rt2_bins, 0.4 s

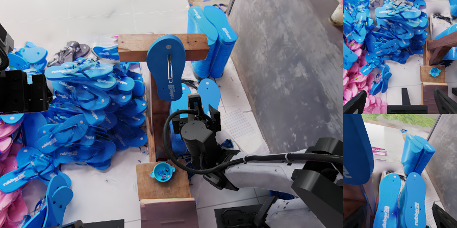R 332 -91 367, 94 -7 -34, -1 -98 18, 91. L 271 285 579, 45 0 -89, 1 -100 1, 92. Camera 23 41 951, 46 -9 -88, -10 -99 5

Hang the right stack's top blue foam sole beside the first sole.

0 132 100 94 134 186 119 0 128 128 128 128 128 128 0
